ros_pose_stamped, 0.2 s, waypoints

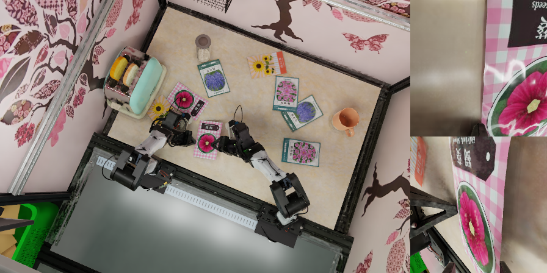R 190 79 50, -17 71 -68, 9 -68 -73, 37. L 173 183 12, 14 -64 -76, 17 -74 65, 0. Camera 6 54 1421, 15 6 -99, 37 -93 0
right_pose: {position: {x: 0.1903, y: 0.0793, z: 0.0501}, orientation: {x: -0.914, y: -0.077, z: 0.061, w: 0.395}}
right_gripper: {position: 0.0375}
left_pose: {position: {x: 0.1731, y: 0.1825, z: 0.0116}, orientation: {x: 0.932, y: 0.103, z: 0.036, w: 0.346}}
left_gripper: {position: 0.0000}

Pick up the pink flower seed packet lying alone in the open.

right_pose: {position: {x: 0.1897, y: 0.0980, z: 0.0678}, orientation: {x: -0.901, y: -0.092, z: 0.052, w: 0.421}}
right_gripper: {position: 0.0264}
left_pose: {position: {x: 0.1716, y: 0.1837, z: 0.0068}, orientation: {x: 0.935, y: 0.105, z: 0.034, w: 0.337}}
